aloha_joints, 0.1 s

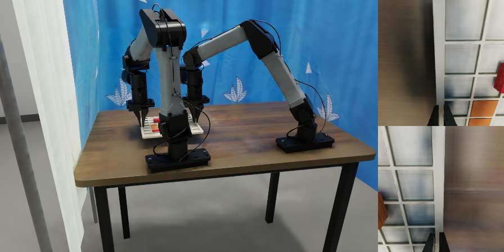R joints 54 126 99 -66 -3 57, 237 103 47, -7 -1 -100, -5 -100 1, 7. L joints 17 96 58 -55 -1 20, 249 311 47, -7 0 -100, -5 -100 0, 7. Camera -798 414 482, 89 -24 -39, -27 -96 0
[0.301, 1.678, 1.008, -0.964, -0.021, 0.354, 0.08, 0.936, 2.195, 1.723, -1.145, -0.048, 0.987, 0.08]

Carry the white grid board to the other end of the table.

[0.087, 1.576, 1.038, -1.028, -0.004, 0.131, 0.00, 0.841, 1.983, 1.527, -1.117, 0.000, 0.893, 0.00]
